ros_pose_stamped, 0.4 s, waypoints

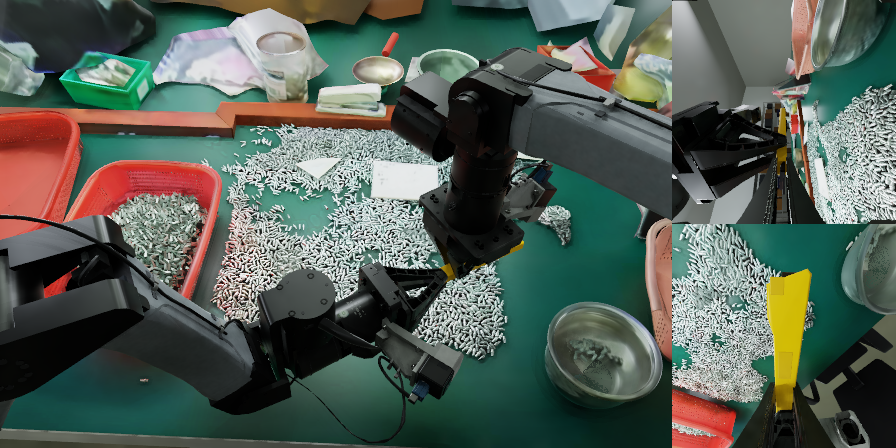R 291 -118 146, -1 0 -100, -83 -55 1, 18. L 273 -92 139, 55 -84 -2, 0 2 -100, 10. Camera -116 -3 687, 65 4 -76, 5 -100 -1
right_pose: {position: {x: 0.2914, y: -0.1179, z: 0.1463}, orientation: {x: 0.881, y: -0.473, z: -0.004, w: 0.003}}
right_gripper: {position: 0.0178}
left_pose: {position: {x: 0.2727, y: -0.0920, z: 0.1392}, orientation: {x: -0.202, y: 0.684, z: -0.672, w: 0.202}}
left_gripper: {position: 0.0101}

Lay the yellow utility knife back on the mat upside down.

right_pose: {position: {x: 0.2924, y: -0.1175, z: 0.1472}, orientation: {x: 0.877, y: -0.480, z: -0.004, w: 0.003}}
right_gripper: {position: 0.0000}
left_pose: {position: {x: 0.2725, y: -0.0921, z: 0.1393}, orientation: {x: -0.203, y: 0.683, z: -0.673, w: 0.200}}
left_gripper: {position: 0.0210}
